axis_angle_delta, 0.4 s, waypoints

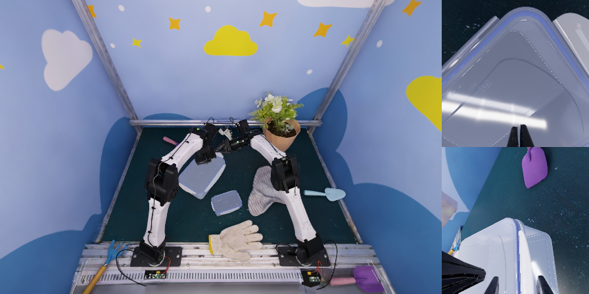R 484 55 106, -5 88 -47, 54 -37 -75, 29. L 408 113 101, 14 -6 -99, 28 -96 9, 0. Camera -124 52 876, 64 -1 -77, 0 -100 1

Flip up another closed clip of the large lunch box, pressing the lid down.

right position: 0.2 0.1 -0.6; rotation: 0.20 0.76 0.61 1.9; gripper: 1.7
left position: -1.2 0.5 -2.7; rotation: 0.34 0.94 -0.07 5.3
